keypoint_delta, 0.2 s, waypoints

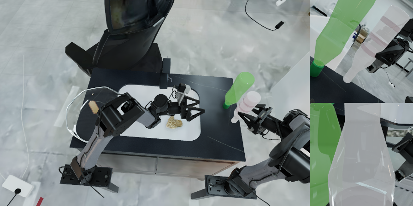R 406 714 373, -68 26 68, -69 6 -72, 52. L 215 731 398, 99 -9 6, 0 -57 -82, 91. Camera 864, 2 87 49, 100 -2 0

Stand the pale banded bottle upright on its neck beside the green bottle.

R498509498468491472525483531 L501502500500499497499505504
